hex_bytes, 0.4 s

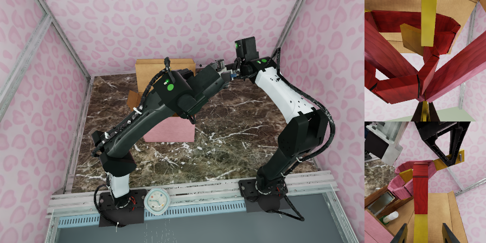R 53 519 497, -98 15 -14, -21 -76 62, 45. L -51 451 457, -35 29 89, -92 7 -38, 6. Camera 869, -2 85 52, 100 3 0

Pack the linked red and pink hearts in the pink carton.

8C58128917E37F679980F8028047FC800800800FFF
